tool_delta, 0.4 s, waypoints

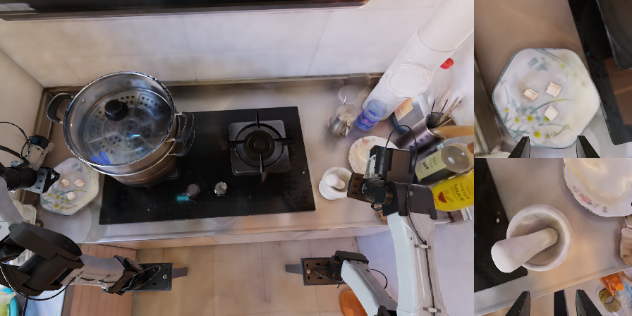R 351 730 207, 9 93 36, 97 0 -25, 39. L -550 746 246, 1 93 38, 97 9 -24, 38. Camera 924, 0 93 37, 100 0 0

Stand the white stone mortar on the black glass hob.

R501505502495505511497 L483491511506483507497
